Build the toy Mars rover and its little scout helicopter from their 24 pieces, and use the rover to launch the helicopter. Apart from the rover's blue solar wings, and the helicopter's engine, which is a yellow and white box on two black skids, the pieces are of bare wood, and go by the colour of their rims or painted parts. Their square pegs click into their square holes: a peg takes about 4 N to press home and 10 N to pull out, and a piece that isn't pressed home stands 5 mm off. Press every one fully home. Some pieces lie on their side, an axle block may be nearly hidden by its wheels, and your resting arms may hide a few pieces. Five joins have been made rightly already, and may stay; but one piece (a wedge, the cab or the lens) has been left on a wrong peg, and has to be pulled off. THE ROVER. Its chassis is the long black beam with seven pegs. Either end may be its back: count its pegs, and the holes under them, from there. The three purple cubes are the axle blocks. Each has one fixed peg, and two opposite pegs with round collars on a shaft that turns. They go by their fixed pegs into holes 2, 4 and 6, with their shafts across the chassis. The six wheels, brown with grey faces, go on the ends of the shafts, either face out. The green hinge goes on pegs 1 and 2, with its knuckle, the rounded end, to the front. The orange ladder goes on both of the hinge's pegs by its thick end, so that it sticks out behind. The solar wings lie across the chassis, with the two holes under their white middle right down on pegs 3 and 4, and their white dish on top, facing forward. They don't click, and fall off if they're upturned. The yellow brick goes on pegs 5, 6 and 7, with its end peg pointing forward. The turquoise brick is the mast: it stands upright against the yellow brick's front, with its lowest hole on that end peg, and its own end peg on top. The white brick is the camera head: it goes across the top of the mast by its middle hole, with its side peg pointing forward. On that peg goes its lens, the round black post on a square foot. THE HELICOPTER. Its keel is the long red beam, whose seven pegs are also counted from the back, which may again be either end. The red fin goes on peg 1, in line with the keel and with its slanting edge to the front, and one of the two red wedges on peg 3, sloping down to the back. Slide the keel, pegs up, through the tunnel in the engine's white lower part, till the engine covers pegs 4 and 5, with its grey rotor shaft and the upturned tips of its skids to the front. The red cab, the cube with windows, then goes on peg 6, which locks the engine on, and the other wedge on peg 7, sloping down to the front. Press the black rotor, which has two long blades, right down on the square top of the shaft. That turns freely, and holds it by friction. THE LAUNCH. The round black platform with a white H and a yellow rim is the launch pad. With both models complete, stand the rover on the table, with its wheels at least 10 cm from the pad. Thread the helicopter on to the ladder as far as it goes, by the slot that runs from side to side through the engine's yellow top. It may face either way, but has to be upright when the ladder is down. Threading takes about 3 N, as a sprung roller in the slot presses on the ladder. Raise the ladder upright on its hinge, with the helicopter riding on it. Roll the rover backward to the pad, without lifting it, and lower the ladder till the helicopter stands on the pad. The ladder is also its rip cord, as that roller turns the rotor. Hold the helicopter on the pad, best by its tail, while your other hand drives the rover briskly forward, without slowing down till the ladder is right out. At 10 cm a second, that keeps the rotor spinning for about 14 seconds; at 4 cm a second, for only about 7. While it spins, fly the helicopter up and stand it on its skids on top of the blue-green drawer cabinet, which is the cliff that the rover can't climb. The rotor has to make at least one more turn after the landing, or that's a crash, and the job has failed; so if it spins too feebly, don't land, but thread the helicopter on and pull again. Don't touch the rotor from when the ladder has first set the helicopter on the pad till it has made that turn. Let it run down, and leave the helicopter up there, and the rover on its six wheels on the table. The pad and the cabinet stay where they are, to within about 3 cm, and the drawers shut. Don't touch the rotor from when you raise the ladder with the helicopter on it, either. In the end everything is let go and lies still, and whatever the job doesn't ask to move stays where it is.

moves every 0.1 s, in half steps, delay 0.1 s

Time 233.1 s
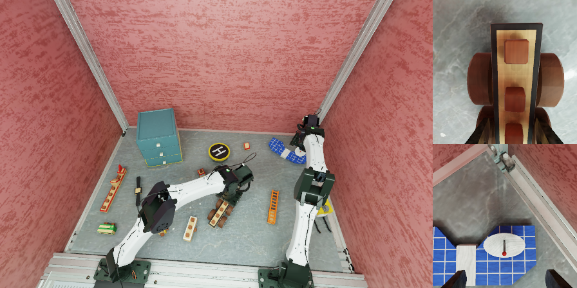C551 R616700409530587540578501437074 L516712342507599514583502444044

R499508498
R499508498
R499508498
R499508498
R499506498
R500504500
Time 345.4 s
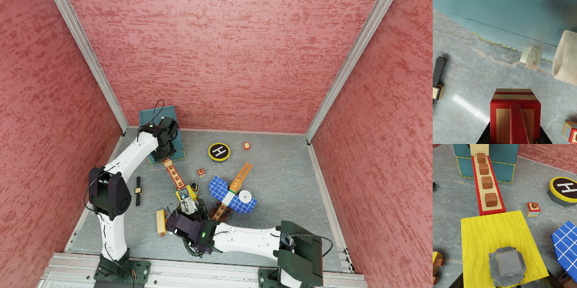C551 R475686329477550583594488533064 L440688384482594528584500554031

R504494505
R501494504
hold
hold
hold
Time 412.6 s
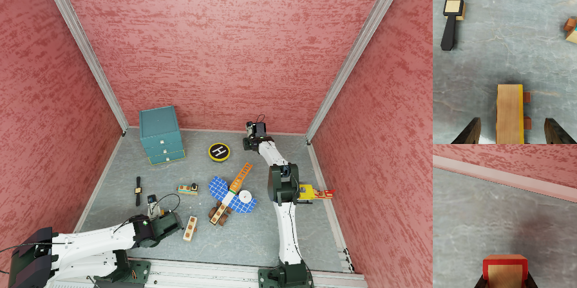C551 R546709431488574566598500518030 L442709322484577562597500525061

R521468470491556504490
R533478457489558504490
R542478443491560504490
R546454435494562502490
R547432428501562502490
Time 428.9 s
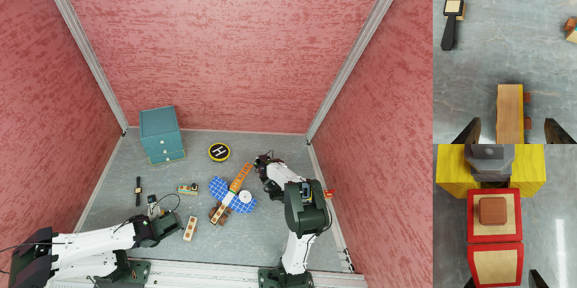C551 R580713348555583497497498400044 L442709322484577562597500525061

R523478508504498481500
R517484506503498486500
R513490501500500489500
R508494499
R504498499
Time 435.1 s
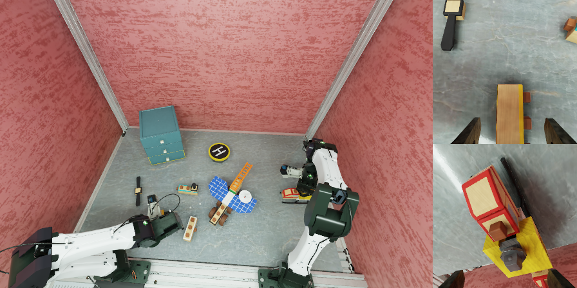C551 R599696347510599490541505591078 L442709322484577562597500525061

R495482510516438519500
R493482509515438518500
R489480511517436517500
R488482509514452514500
R488484507513468512500
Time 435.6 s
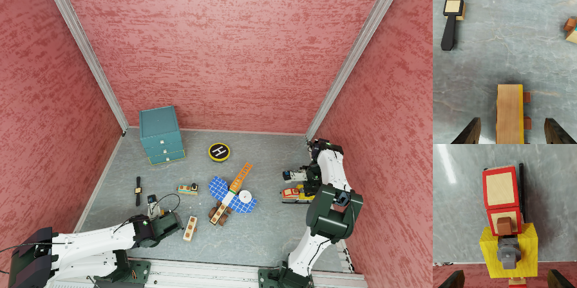C551 R600696348505600495509505600078 L442709322484577562597500525061

R487484505512482508500
R489484504512490508500
R489484504511494506500
R491484504511494506500
R492488501508496505500
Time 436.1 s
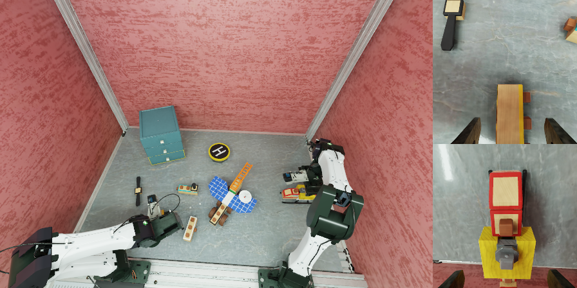C551 R599695348503600497502503600078 L442709322484577562597500525061

R494494500506498504500
R496502500
R497506499
hold
hold
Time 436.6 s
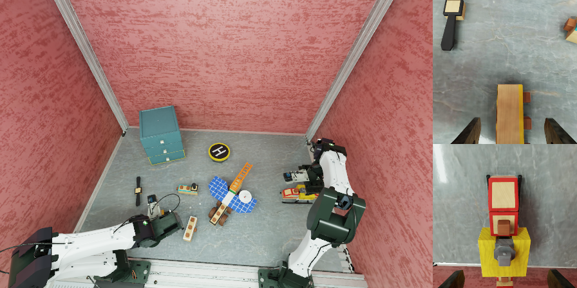C551 R598694349501600501500499600078 L442709322484577562597500525061

hold
hold
R499518498
R497536499
R496532501
R498530507
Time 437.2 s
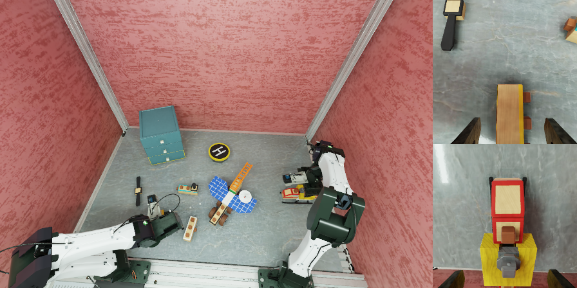C551 R598697347500600499500501600078 L442709322484577562597500525061

R500528511
R498534507
R498524507
R500518511
R499518509
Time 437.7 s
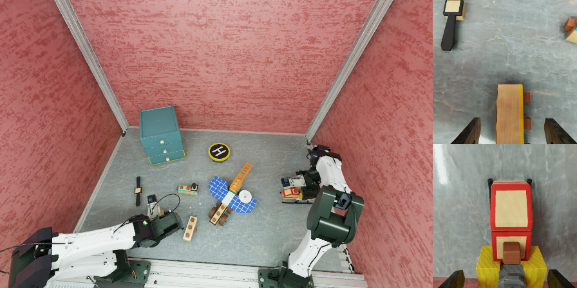C551 R598703347500600500500500600078 L442709322484577562597500525061

R498522505
R497524503
R498524505
R496526506
R496522506
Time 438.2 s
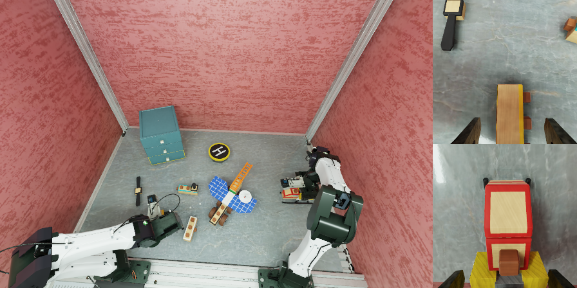C551 R598705348501600501500499600078 L442709322484577562597500525061

R497518503
R497514503
R496514501
R494514500
R496512500
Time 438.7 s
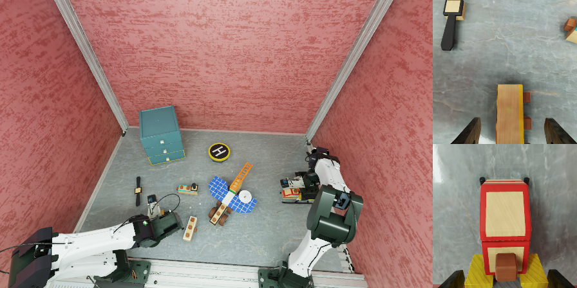C551 R598706348501600502500498600078 L442709322484577562597500525061

R496512500
R497512499
R497508499
hold
hold
R500500500500498500460
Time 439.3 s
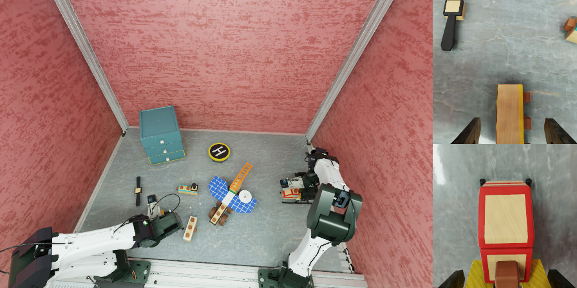C551 R598708348501600501502499600078 L442709322484577562597500525061

R500500500500498500460
R500500500498498501460
R500500500498500501460
R500500500498500501460
hold
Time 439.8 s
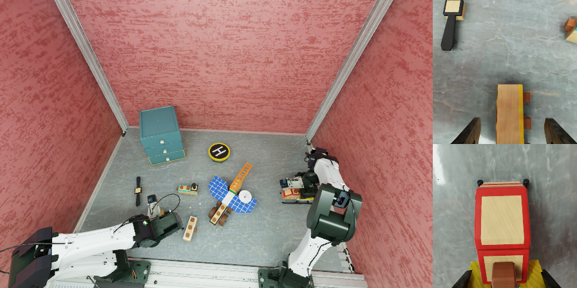C551 R598708348501600501501499600060 L442709322484577562597500525061

hold
hold
hold
hold
hold
R501478497
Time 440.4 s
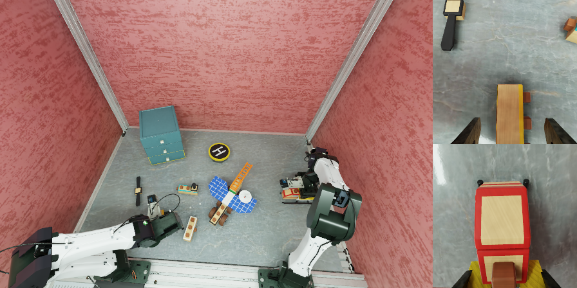C551 R598708348501600500501500600060 L442709322484577562597500525061

R501456497
R491446482500516500490
R485442472504532499490
R477444464506544498490
R475438463509552496490
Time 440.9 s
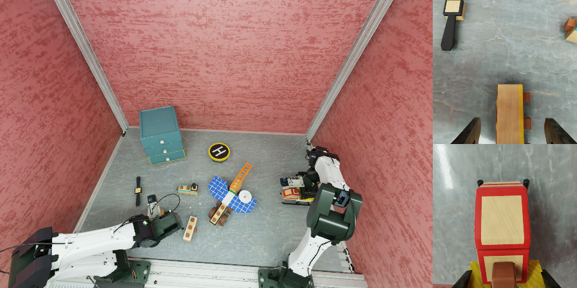C551 R597705346499600496509504600060 L442709322484577562597500525061

R475442469509556496490
R475450475507558497490
R479460485507560497490
R481466490507560497490
R484468498507560497490
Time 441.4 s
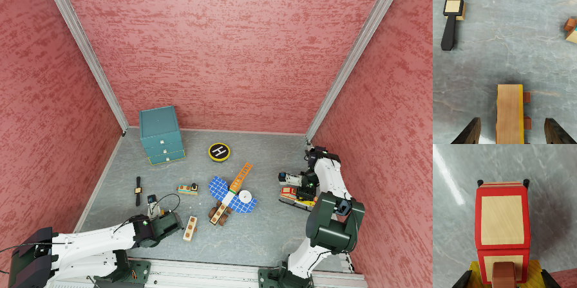C551 R592699342499600497540503592060 L442709322484577562597500525061

R486470503507560497490
R490472513509560496490
R493472522511560496490
R498476533511562496490
R501482542511562496490
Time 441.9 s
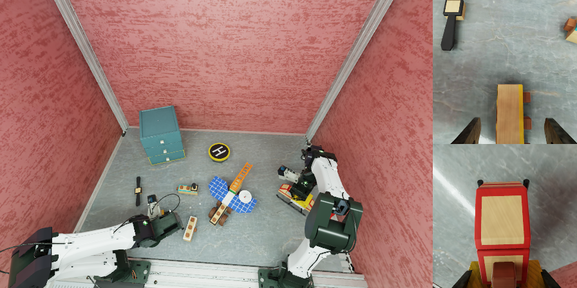C551 R589698342499600496568504573060 L442709322484577562597500525061

R506492549509562496490
R509498550509560496490
R515502556509560496490
R519502561511560496490
R517496549513544495490
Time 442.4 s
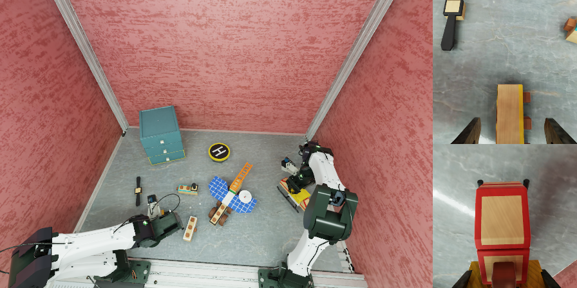C551 R590701349498600494589504545060 L442709322484577562597500525061

R517496545513538495490
R516496541513532495490
R517498545513530495490
R516496537513522495490
R513494529513516495490
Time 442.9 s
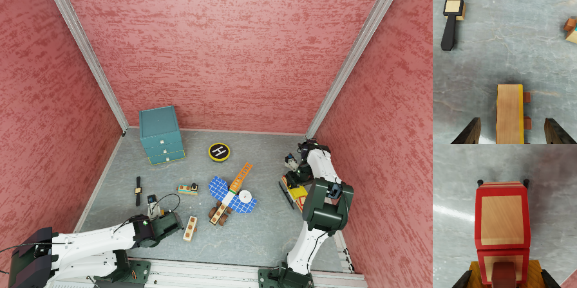C551 R592706354498600494597503524060 L442709322484577562597500525061

R512492525513510495490
R511496522513506495490
R510502520511504496490
R508506516511502496490
R509508512509502496490
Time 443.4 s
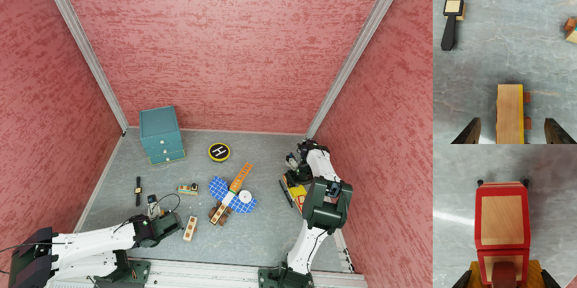C551 R593706356499600497598502521060 L442709322484577562597500525061

R508504510507502497490
R508500510507502497490
R505500509507502497490
R505500507507502497490
R505500507507502497490
R507500506507502497490
R505500507506502498490
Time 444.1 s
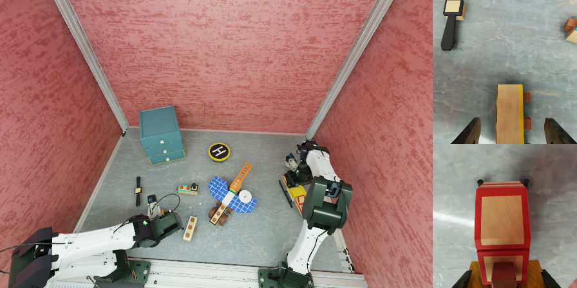C551 R593707356499600497598502521060 L442709322484577562597500525061

R505500509
R503500507
R501498504
hold
hold
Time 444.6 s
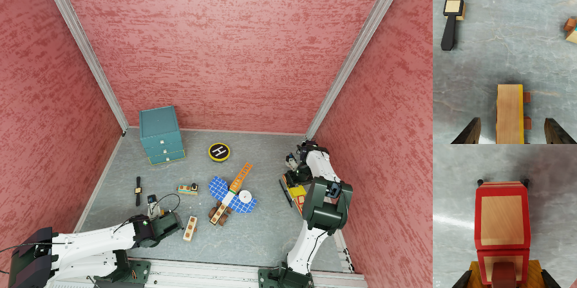C551 R593708357500600499598501520060 L442709322484577562597500525061

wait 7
R501498502502500499515
R501498502502500499515
R501498502502500499514
R500496496
R498496490
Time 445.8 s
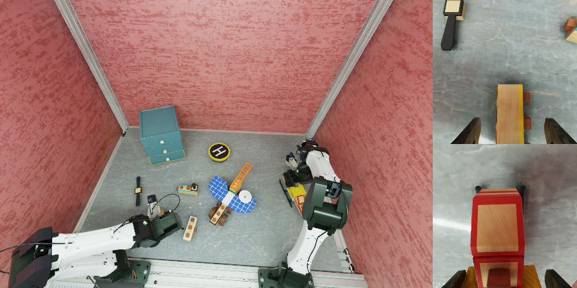C551 R593708358500600501598499520073 L442709322484577562597500525061

R498496490
R497496493
R498496494
R498496494
R499498496
R499496498
R500496500
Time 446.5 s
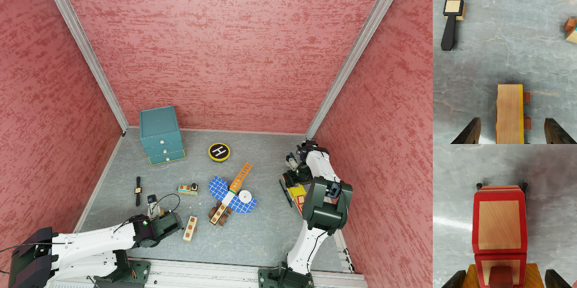C551 R593708357500600500598500520074 L442709322484577562597500525061

hold
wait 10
R501486502 L504500500
R501474502 L507500502
R501460502 L507500502
R501454502 L505498502
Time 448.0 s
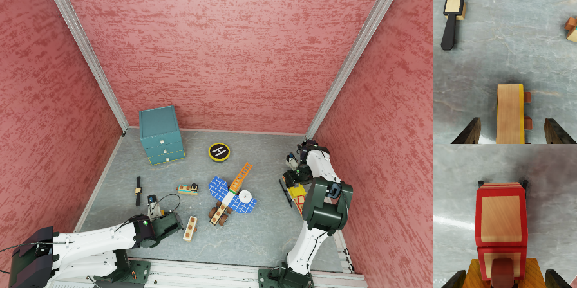C551 R593706357500600500598500520074 L442709321483577561597501525061

R500452500 L505496502
R499456496 L505494502
R485444495501486504500 L505496502
R470432494503472507500 L507494502
R470442494503472507500 L505496502
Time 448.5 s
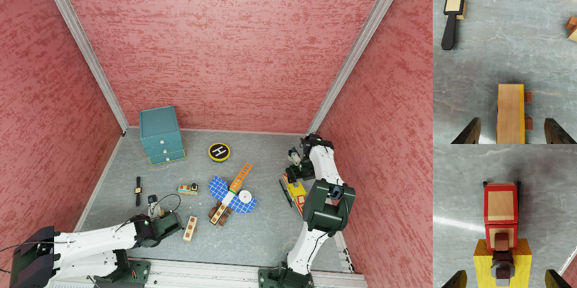C551 R593697358500600501598499522074 L442709322483577561597501525061

R449450496504468509500 L504496500
R427462494502466510500
R415468497502464512500
R408468499504466511500
R408472499506470510500
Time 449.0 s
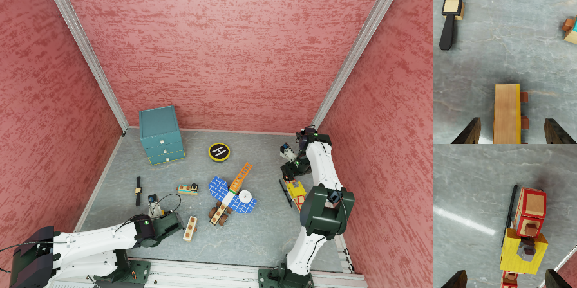C551 R583687357497600504592501540074 L443709322484577562597500525061

R408476499506472510500
R404482501506474510500
R404490501504474511500
R405496498504476511500
R405500498502478512500
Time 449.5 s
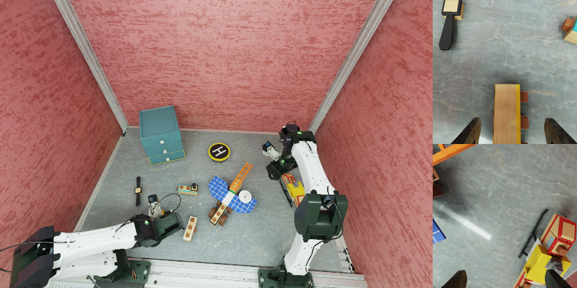C551 R563682357492599507581502559074 L443709322484577562597500525061

R404502496502480510500
R403506499502482510500
R402508502502484510500
R403510503504484511500
R403510505504486511500
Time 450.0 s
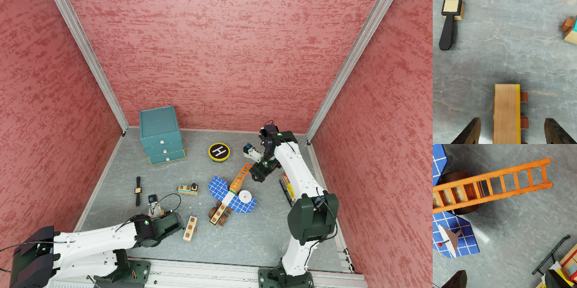C551 R546681356489599507572503570074 L443709322484577562597500525061

R404514507504486509500
R402516508502486510500
R401520511502484510500
R399524516502484510500
R399530516502484510500
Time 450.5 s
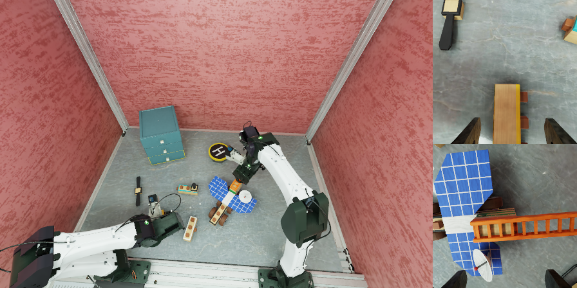C551 R528681355484598509562503579074 L443709322484577562597500525061

R399532516501484508500
R399532516502484510500
R397534516502482510500
R397536516502482510500
R396538515502480510500
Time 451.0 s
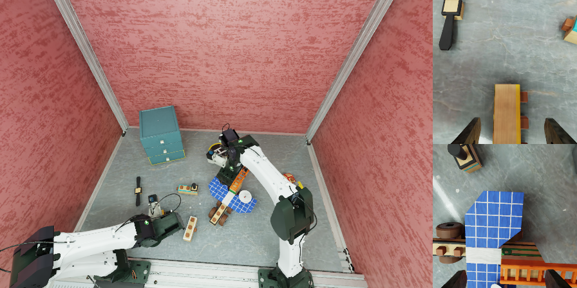C551 R509684355480598509549502587074 L443708322484577562597500525061

R396542513502480510500
R397542512502478510500
R402548512502476510500
R408550512504474509500
R421550511504474509500
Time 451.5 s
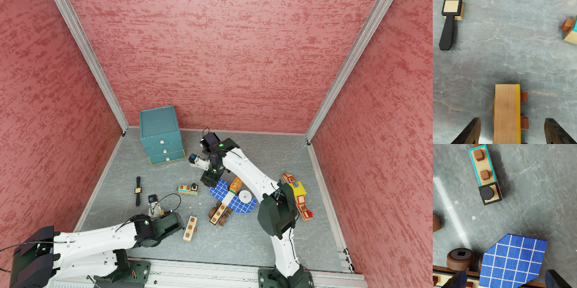C551 R493689355476597509538501592074 L443708322484577562597500525061

R432544512504476509500
R447534512501482508500
R455536511501482508500
R461538509501482508500
R464544507501480508500
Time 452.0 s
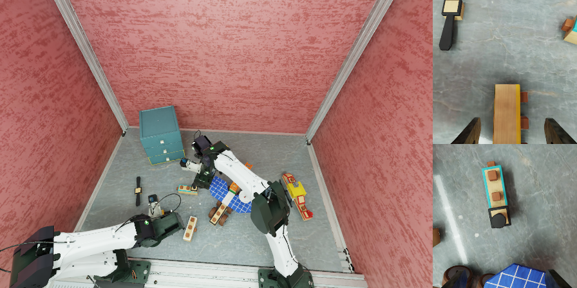C551 R485692356472596509528500596074 L443708322484577562597500525061

R467548504500480506500
R470554501498480505500
R471558498497482503500
R471558498496482501500
R473556497494484502500
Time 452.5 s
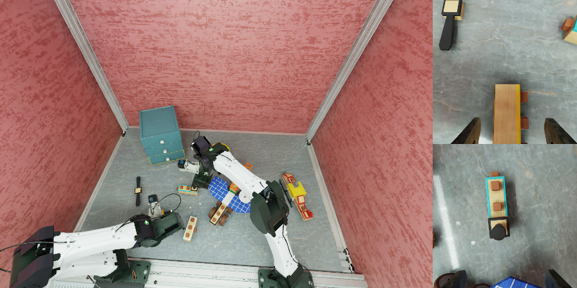C551 R482694357468594510520497598074 L443708322484577562597500525061

R477550496494488502500
R481544496494492502500
R483540496494494502500
R483538496494494500500
R485538495494494500500
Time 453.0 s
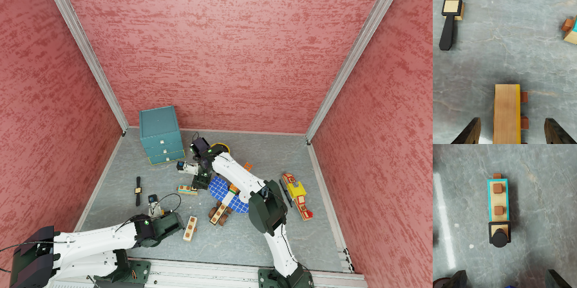C551 R481696357468594509516496599074 L443708322484577562597500525061

R488534496494496500500
R493522498
R496510500
hold
hold
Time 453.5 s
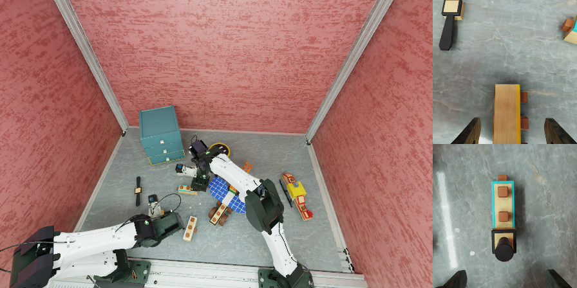C551 R479700356467594506514499599074 L443708322484577562597500525061

hold
R502502499500500500476
R502500499500500500476
R502500499500500500488
hold
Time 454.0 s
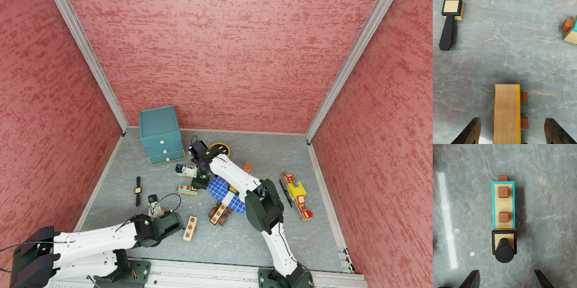C551 R479701356467594505514499599051 L443708322484577562597500525061

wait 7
R496516500 L498510505
R489534500498498501500 L497518510
R484548502 L494526511
R478554504 L490532513
R477564502 L489536511
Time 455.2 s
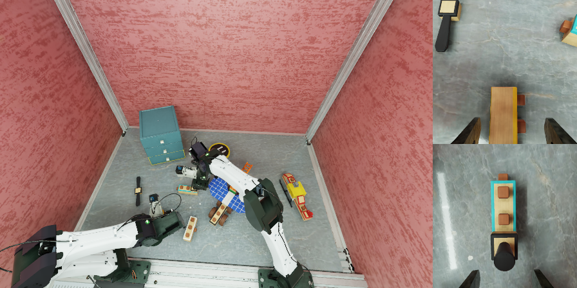C551 R478704357467594505514499599050 L443710323484577562597500526061

R480564499 L491534510
R484548502 L496528506
R486528503 L494530507
R489512504 L494534507
R493508503 L493530503
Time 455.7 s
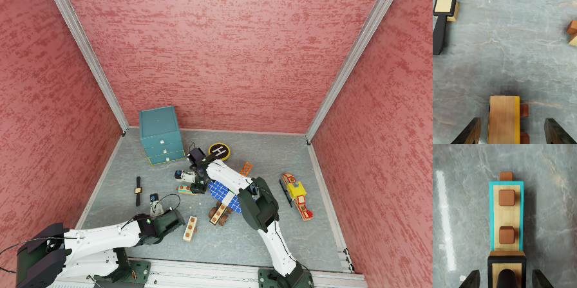C551 R476713357466594505512499599050 L442714326483576563597500526061

R496510500 L494530502
R497510499 L496528501
R497510499 L494532502
R497510497 L494532500
R497508497 L496532501
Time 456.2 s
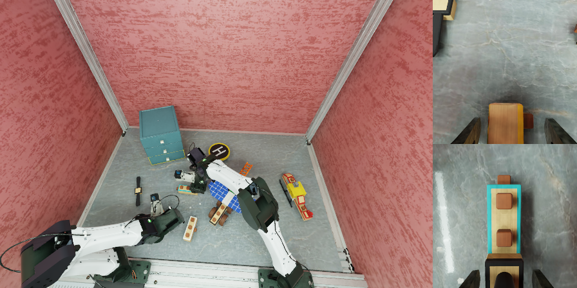C551 R475713357466594505512499599050 L441717327482575563597501526061

L498532501495502498500
L497528497495502498500
L498522494495502498500
R501498504 L498516494494502496500
R501498504 L495516493495502498500
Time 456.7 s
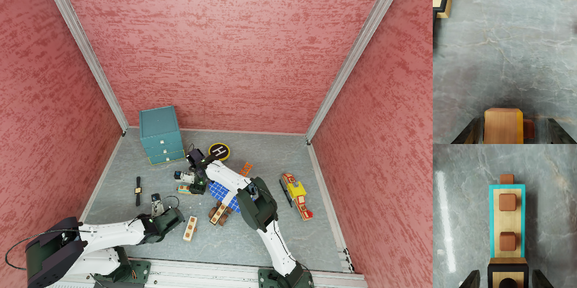C551 R475714356467594504513500599050 L441719329482575563597500526061

L495516491495502498500
L495516491493502498500
L495512493495502498500
L499506496
L501504497
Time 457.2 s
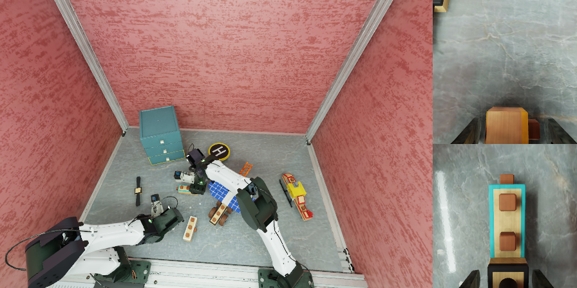C551 R475714356467594504513500599050 L441721328483577562597501526061

hold
L503496501
hold
hold
hold
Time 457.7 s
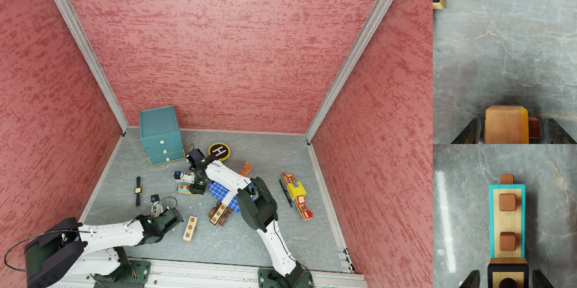C551 R475714356467594504513500599050 L441721328484577562597499525061

R498498501500500500460 L498500501499500503460
R498498501500500500460 L497500499499500503460
R498498501500500500470 L498500501499500503460
R500498500500500500471 L498500501499500503460
R500498500500500500471 L500500500501500502460
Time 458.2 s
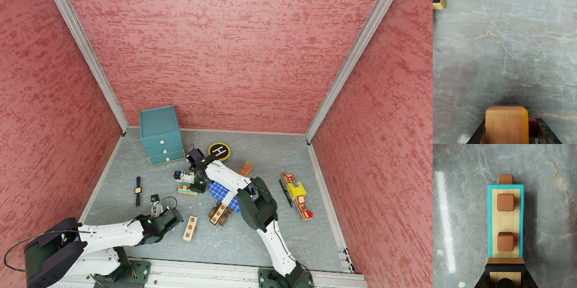C551 R475714356467594504513500599030 L441721328484577562597499525042

R500498500500500500471
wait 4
R502478499 L498478501
R502456499 L498456501
R500446500499508509490 L499426503500494496490
R503448497498516516490 L503406507503488490490
R505452490495520521490 L500406504503484490490
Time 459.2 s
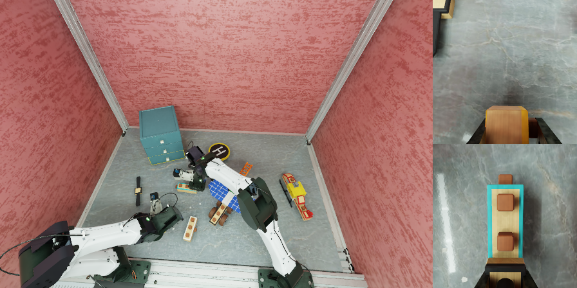C551 R474711357466594504514501599030 L441714328484577561597500526042

R505442492496524527490 L494412502499482492490
R499432498500526532490 L490416502496478491490
R494430500501528536490 L491414505498478490490
R492434497501528536490 L498414511499474486490
R491438493501528536490 L499416515500472483490
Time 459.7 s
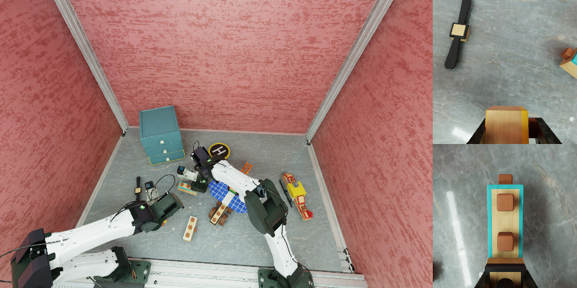C551 R476707354457590505527508596030 L443696331482577561593493536042

R490442495501526536490 L502424516498472484490
R490440491501530540490 L507432523496468480490
R489438489502534544490 L512436530495464476490
R491436482501538547490 L513448534496460474490
R487432484502538551490 L515458533497458471490
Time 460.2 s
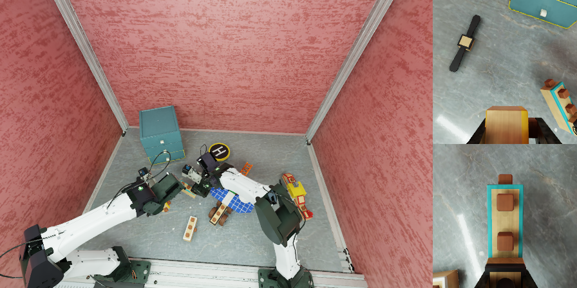C551 R477703348443582511544519588030 L445679339478579557581482556042

R483430483503538552490 L512476521497458471490
R483434483504540554490 L510484513498458468490
R479436478504538554490 L506492504499468475490
R480436476504538554490 L504494499500480483490
R481434479506540554490 L505496496499490487490
